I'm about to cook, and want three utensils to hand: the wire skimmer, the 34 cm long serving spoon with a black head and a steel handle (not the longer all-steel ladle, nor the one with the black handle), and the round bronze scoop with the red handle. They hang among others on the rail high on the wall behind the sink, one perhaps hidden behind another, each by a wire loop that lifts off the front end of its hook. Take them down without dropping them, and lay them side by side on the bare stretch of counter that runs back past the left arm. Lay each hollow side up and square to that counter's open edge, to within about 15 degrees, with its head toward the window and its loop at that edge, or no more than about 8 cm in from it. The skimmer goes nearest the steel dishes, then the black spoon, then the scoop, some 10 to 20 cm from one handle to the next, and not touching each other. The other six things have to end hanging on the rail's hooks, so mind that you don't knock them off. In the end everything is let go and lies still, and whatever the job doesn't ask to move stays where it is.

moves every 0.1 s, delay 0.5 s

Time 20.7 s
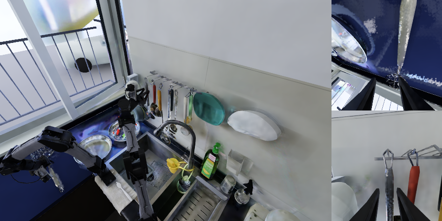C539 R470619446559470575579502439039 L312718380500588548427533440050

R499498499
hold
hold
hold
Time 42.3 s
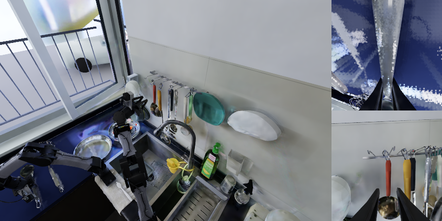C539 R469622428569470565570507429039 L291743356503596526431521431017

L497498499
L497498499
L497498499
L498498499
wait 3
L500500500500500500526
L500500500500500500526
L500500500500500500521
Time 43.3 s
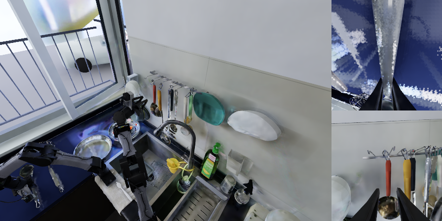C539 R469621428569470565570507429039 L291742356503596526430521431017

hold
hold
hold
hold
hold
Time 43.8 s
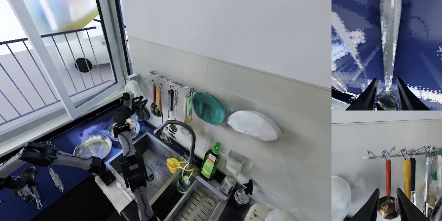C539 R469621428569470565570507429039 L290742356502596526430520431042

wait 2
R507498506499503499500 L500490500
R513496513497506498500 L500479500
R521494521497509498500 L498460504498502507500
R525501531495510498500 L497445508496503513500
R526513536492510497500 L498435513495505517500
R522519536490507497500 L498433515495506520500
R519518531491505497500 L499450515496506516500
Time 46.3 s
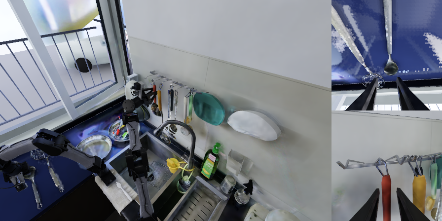C539 R484616439578470555560507420039 L289715360480596520424498435042

R501497498
R500498498
hold
hold
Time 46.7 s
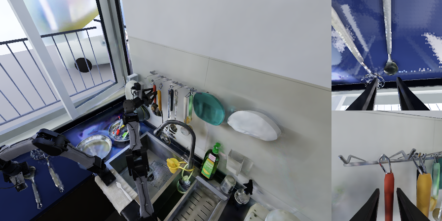C539 R483616440577470556560506420039 L289715360480596520424497435042

R501500498
R502500496
R502500497500500501462
R502500497500500500462
R501500497500500500482
R501500497499500500482
R501500497499500500482
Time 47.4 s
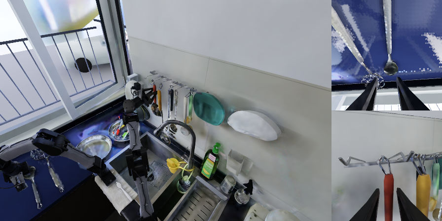C539 R483616440577470556560506420039 L289715360480596520424497435042

R500498497
R500496496
R499493495
R498490493
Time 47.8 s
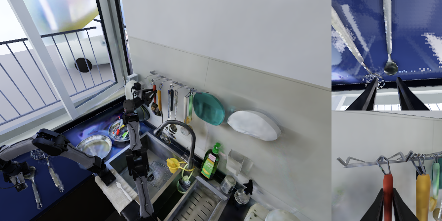C539 R484616440577470556560507420019 L289715360480596520424497435042

R496490491
R495488489
R496489489
R498489490
R498489490
R498489490
R498489490
R498489490
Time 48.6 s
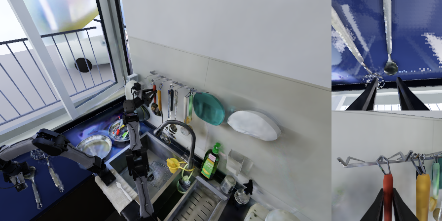C539 R484616440577469556560507420019 L289715360480596520424497435042

R498489491
R498490491
R498490492
R499491494503499501490
R501494496
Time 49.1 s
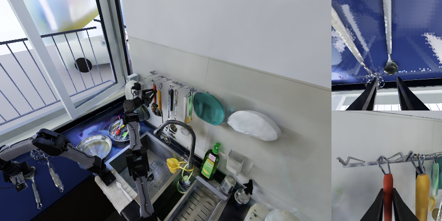C539 R484616440578470555560506420019 L289715360480596520424497435042

R502497498
R503498499
R503498499
R497497495503500501490 L499494507499505502500
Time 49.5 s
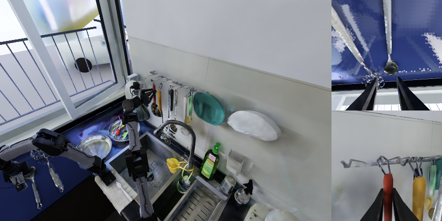C539 R483614438578471556559504420019 L289715360480596520424497435042

R491495490503501501490 L498489514497510504500
R476495483504496501490 L497477527494520509500
R462496478505490502490 L497466537492528513500
R451501470504480501490 L500454544489535518500
R447504465503472501490 L502449546487538521500
R456506465503466501490 L506449546486540522500
R463506470502463501490 L507451544485541522500
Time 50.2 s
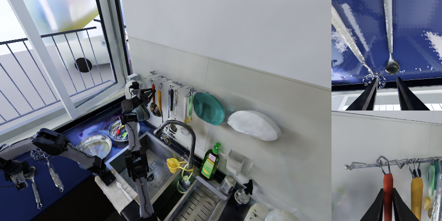C539 R481613437577470556560505420019 L289715363481596520421497439042

R472511477500461500490 L509453542484540523500
R475518483498459499490 L512454542483540523500
R479524487496458498490 L517453541483540525500
R483526488495458498490 L519452539484540526500
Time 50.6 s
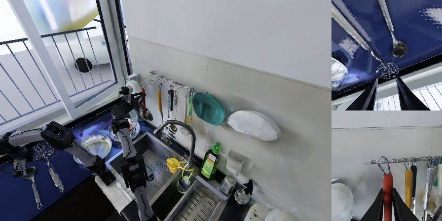C539 R467613426565471570574505433019 L289702380473594522407480470042

R488524486496459499490 L522452536484539527500
R487521483496458500490 L523451535484538528500
R486519480497458501490 L526452534484538529500
R486517477497457501490 L528452533485537530500
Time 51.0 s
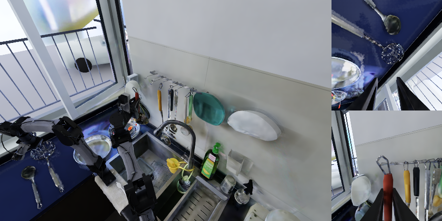C539 R462611411537468587593508464019 L294688398465590525409461513042

R488515474498457501490 L532453529486537531500
R489513472499457501490 L534453527486536532500
R490510469500458501490 L537453526488536533500
R491508467500458500490 L538454526489536534500
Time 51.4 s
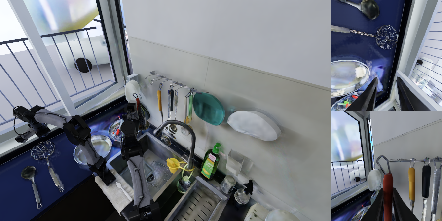C539 R464613403503469595600506499019 L304674414457584532434446552042

R495505466502460499490 L541456524491536534500
R499502465503463498490 L543456524493536535500
R502504472503470498490 L545456523496536535500
R505507480502476498490 L547456522498536535500
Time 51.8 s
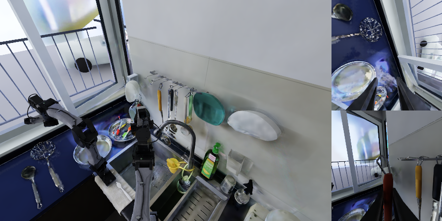C539 R467615393470470590594506534019 L318662426451577542475442577042

R510512497499485500490 L549457521501537534500
R517516509497493503490 L552458520503537534500
R515513513497498504490 L555460518506538532500
R514511514498501504490 L559460518509539530500
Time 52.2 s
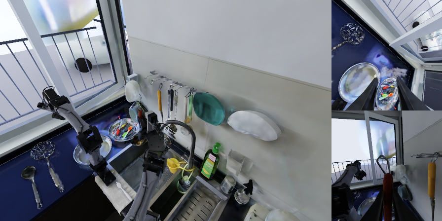C539 R469616382441470575577507563019 L336651435453568557523448582042

R513510515498502505490 L562461515513540527500
R515510517498503506490 L566462514515542525500
R516510518497504506490 L569463511517543521500
R517511520497504506490 L571462508519543519500
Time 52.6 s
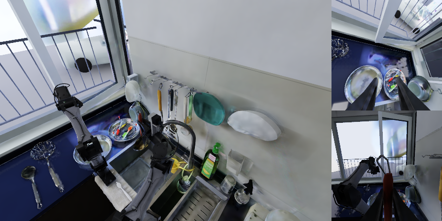C539 R470617377428471563565503576019 L357643440464559572566461565042

R516510518497504506490 L573464504520544514500
R511505512498504505490 L574466499521544511500
R506498505500503503490 L575468493520544506500
R502495500502502502490 L576469488520545503500
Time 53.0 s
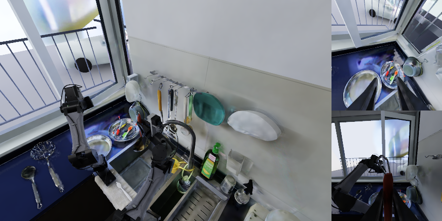C539 R469617376426471561564502577019 L379638442489551585593475527042

R501496499 L574469481519545499500
R500497499 L572470475518545497500
R499498499 L569472467517546495500
L566473460517546494500
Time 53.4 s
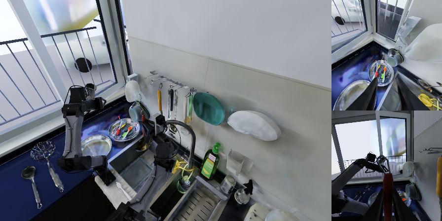C539 R473620381429471564565508576019 L403635441526544586596483480042

L560475454516546492500
R499499499 L556475449515546491500
L549476445514546489500
R499499499 L544478443512547488500
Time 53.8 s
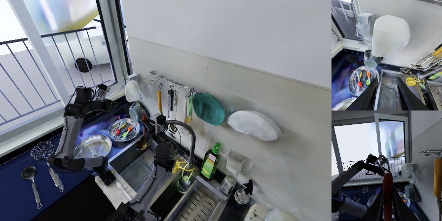C539 R474619381431469565566508574019 L427633433564539567576484437042

L536481441510546488500
L530482439509546487500
L521483443508542487500
L514484448507538486500
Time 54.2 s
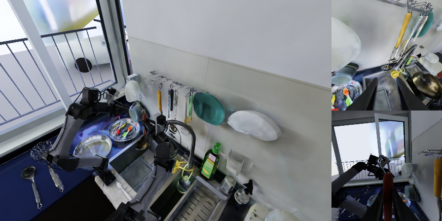C539 R474619381431469565566508574019 L445631417590532530537483409042

L508484463507528487500
L505485473506521488500
L504485486507513489500
L503487494507508491500
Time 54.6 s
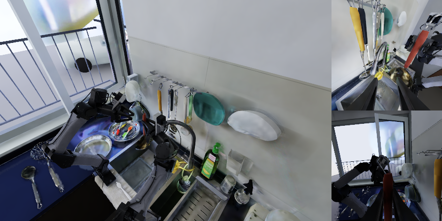C539 R474619381431469565566508574019 L456630398596526486490482402042

L503488499507505492500
L503489501506503492500
L503489501506502493500
L503489501506502493500
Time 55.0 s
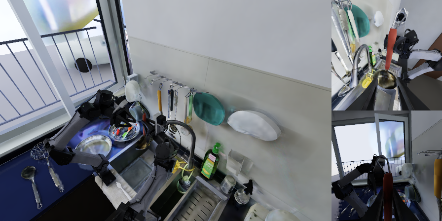C539 R474619381431469565566508575019 L458629386589520460463482409042

L503491502505502494500
L501491500505501495500
L501494501503501496500
L501496501
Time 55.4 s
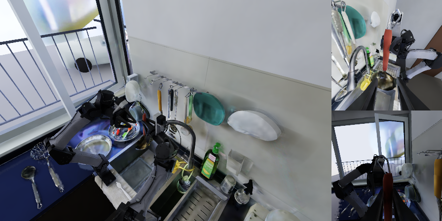C539 R474619381431469565566508575019 L459629384588519457459484410042

L500498501
hold
hold
hold
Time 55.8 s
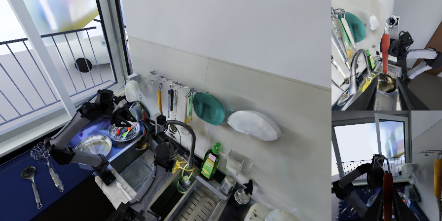C539 R474619381431469565566508575019 L459627384588516456457489410042

L511504500502503499500
L523508499505506498500
L532512497504507498500
L536515496503505500500
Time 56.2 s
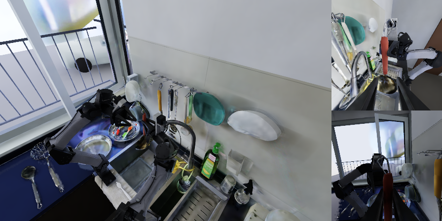C539 R474619381431469565566508575019 L459626384588515455456492411042

L532513495502501500500
L527508493501499500500
L521505491500499501500
L519506492499499502500
L515507497498498503500
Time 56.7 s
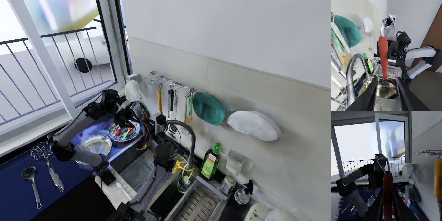C539 R474619381430469565566508575019 L465628382584515447448494415042

L510506502498496503500
L506504505498495502500
L505504505499496502500
L504504504499496502500
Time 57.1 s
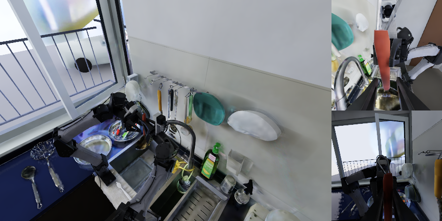C539 R474619381430469565566508575019 L473631378580516442442496418042

L504503503499496502500
L503503503499497502500
L502502502
hold
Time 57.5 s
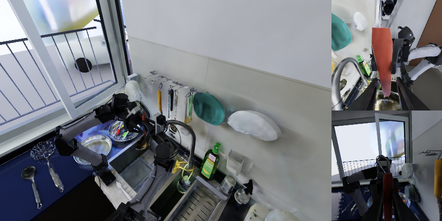C539 R474619381430469565566508575019 L475631377580516442442495419042

hold
hold
hold
hold
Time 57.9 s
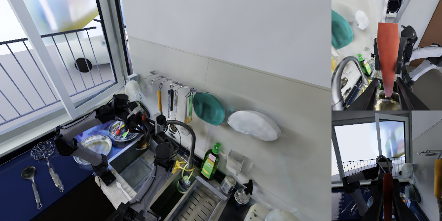C539 R474619381430469565566508575019 L476632378581517444444494417042

L500501497
L499501495
L499500496500500500460
L498498498500500499460
L498497499500499499481
L499497500501499499483
L499497501501499499483
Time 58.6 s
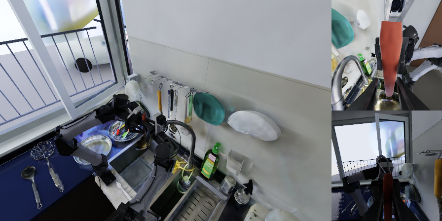C539 R474619381430469565566508575019 L476633378581517444445493417042

L499497500501499499483
L499497500
L499497500
L499497500
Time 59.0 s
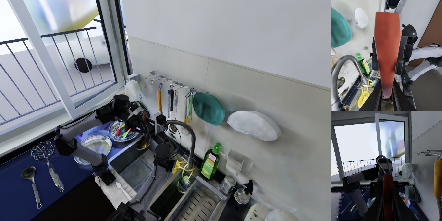C539 R474619381430469565566508575019 L476633377581517443444492418018

L499497500
L499497500
L499497500
L499498500
L499498500
L499498500
L499498501
L499498501
L499498500
L499498500
hold
L499498500
L499498499
L499498499
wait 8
R500501500500500500532
R500501500500500499532
R500501500500500499526
hold
L502504500
L502504500
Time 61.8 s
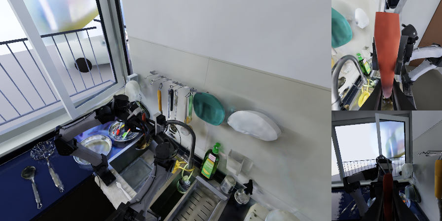C539 R473619381430469565566508575022 L476633377581518444445492417018

L493501507499499501490
L484498515499497501490
L473493531499488502490
L464488539500482501490
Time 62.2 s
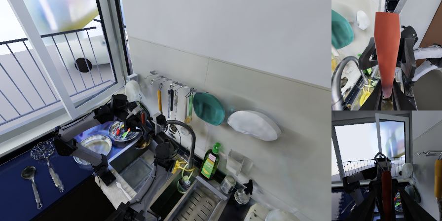C539 R473619381430469565566507575050 L475632377582517445445494416018

L463487546501474502490
L467491550501469504490
L469498553499465506490
L470504560497461507490
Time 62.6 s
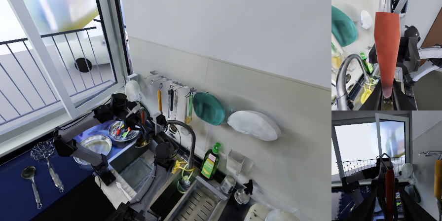C539 R473619381430469565566507575050 L474632381585518450450492414018

L464507562496458507490
L459505561495456506490
L453504557494456505490
L448504554494456505490
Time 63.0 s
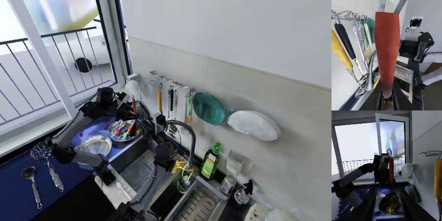C539 R473619381430469565566507575050 L462626397596517478478495402018

L443505550494455504490
L439506547493455503490
L434507542493455502490
L430506538493455502490
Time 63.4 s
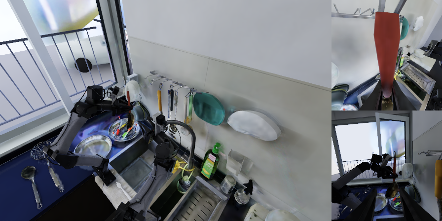C539 R473619381430469564566507575050 L451626417595522521522495403018

L427506532494455501490
L425506526494455500490
L422507521493455498490
L420506517493454497490
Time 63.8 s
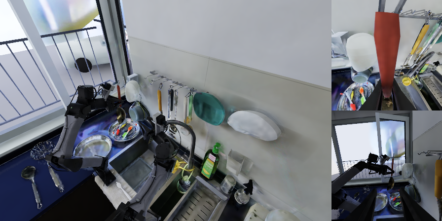C539 R473619381430470564566507575050 L433626432575527560564493423018

L418506512493455494490
L418506509493455492490
L417509506493456488490
L418511505493456486490
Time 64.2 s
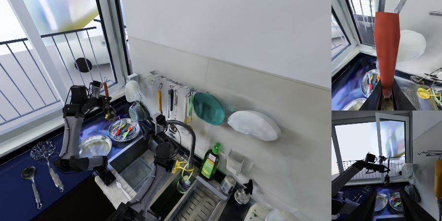C539 R473619381430470564566507575050 L411628442540533585591491461018

L418513499494457483490
L419512495496458482490
L420513489499458480490
L422515487500458479490
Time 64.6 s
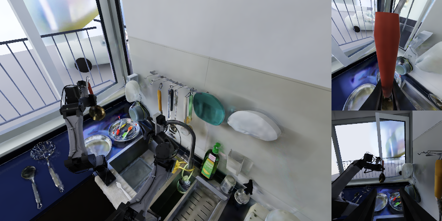C539 R473619381430470564566507575050 L386628444499537593599485506018

L425515482503459478490
L425515479505459478490
L425520474506460477490
L426523472507460477490
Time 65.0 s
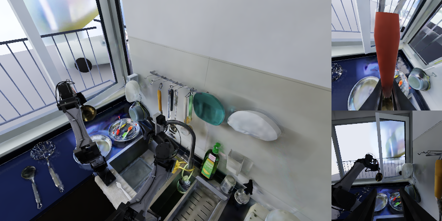C539 R473619381430470564566507575050 L360633444467547582583472549018

L429526468509461477490
L431528466511461477490
L434530462512461477490
L436531460514461477490
